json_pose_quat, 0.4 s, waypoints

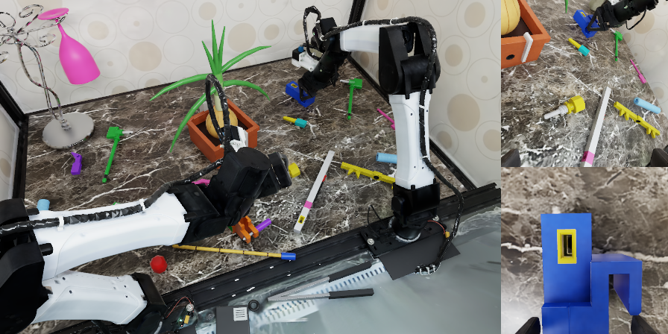R 501 -302 44, 33 12 -93, 37 -93 1, 69. L 169 -8 177, 65 -61 -45, -35 -77 54, 95. Camera -237 166 730, 59 -21 -78, -34 -94 0
{"right": {"position": [0.501, -0.302, 0.044], "rotation": [0.030, -0.966, -0.187, -0.178], "gripper": 0.069}, "left": {"position": [0.169, -0.008, 0.177], "rotation": [0.340, 0.850, -0.046, 0.400], "gripper": 0.095}}

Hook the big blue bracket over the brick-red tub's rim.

{"right": {"position": [0.500, -0.297, 0.025], "rotation": [0.035, -0.965, -0.193, -0.172], "gripper": 0.068}}
